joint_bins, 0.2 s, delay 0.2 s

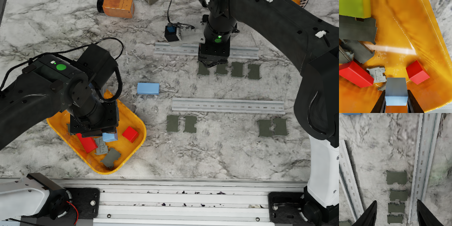R joints 31 123 107 -69 -6 -55, 365 -64 81, 2 12 -99, 100 -7 1, 54. L joints -29 80 52 -65 9 -39, 168 181 70, -12 -10 -99, 18 -98 8, 28. Camera 7 -6 712, 30 6 -95, 2 -100 -5

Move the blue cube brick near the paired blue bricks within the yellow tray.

128 128 128 128 128 128 150 128 134 127 134 129 100 49
